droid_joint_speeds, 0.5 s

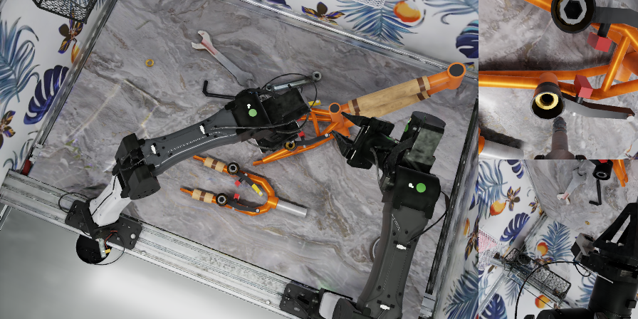R joints 3 87 97 -59 -43 101, 364 -172 328, 44 71 -55, -84 10 -54, 40. L joints -46 126 125 -66 4 -93, 352 -70 167, 22 -32 -92, 69 -62 38, 21. Camera 15 -73 1181, 23 8 -97, 35 -94 0

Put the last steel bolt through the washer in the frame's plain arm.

[0.00, 0.00, 0.01, 0.00, 0.00, 0.00, 0.57, -0.01, 0.06, 0.03, -0.02, -0.03, -0.01, 1.00]
